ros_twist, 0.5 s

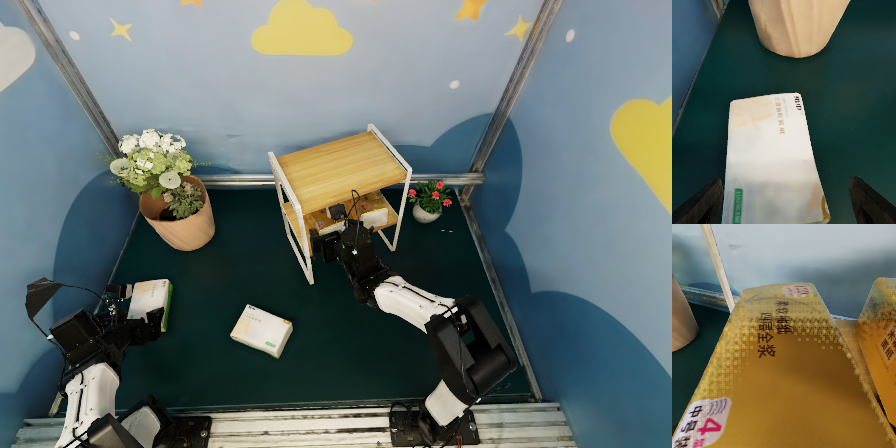R 436 -69 198, 88 38 -27, 39 -92 -1, 91. L 255 405 86, 82 0 -57, 0 -100 1, 92. Camera -96 -52 893, 62 -4 -79, -3 -100 3

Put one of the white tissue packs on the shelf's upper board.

right_twist: {linear: {x: -0.054, y: -0.024, z: 0.008}, angular: {x: -0.02, y: 0.04, z: -0.01}}
right_gripper: {position: 0.092}
left_twist: {linear: {x: 0.000, y: 0.000, z: 0.000}, angular: {x: 0.00, y: 0.00, z: 0.00}}
left_gripper: {position: 0.092}
